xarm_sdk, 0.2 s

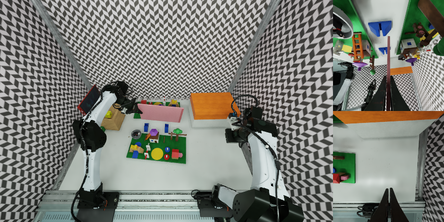R 256 -381 203, 34 0 -94, -1 -100 0, 2. L 460 118 176, 3 -63 -78, 99 -9 11, 6. Camera -47 -54 795, 64 1 -77, 0 -100 -1
right.set_servo_cartesian([256.0, -380.8, 203.2, -180.0, -20.0, -0.5])
right.set_gripper_position(21)
left.set_servo_cartesian([459.5, 118.3, 176.0, 171.7, 38.2, 79.7])
left.set_gripper_position(57)

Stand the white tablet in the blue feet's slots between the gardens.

right.set_servo_cartesian([255.9, -380.9, 203.2, -180.0, -19.9, -0.6])
right.set_gripper_position(17)
left.set_servo_cartesian([451.2, 115.0, 176.1, 176.2, 42.8, 83.1])
left.set_gripper_position(0)
